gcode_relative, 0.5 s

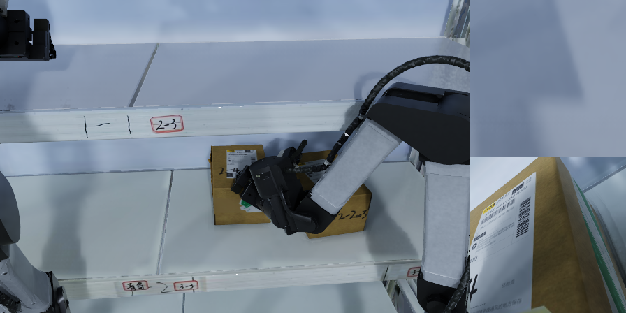R 338 -46 84, 93 15 -33, -7 -81 -58, 93. L 276 357 411, 83 1 -55, 0 -100 -1, 93. Camera -346 50 573, 86 -6 -51, -7 -100 0

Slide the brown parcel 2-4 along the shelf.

T1 G91 G1 X-13.2 Y-0.5 Z-3.8 A1.9 B-0.3 C1.1 S93.2
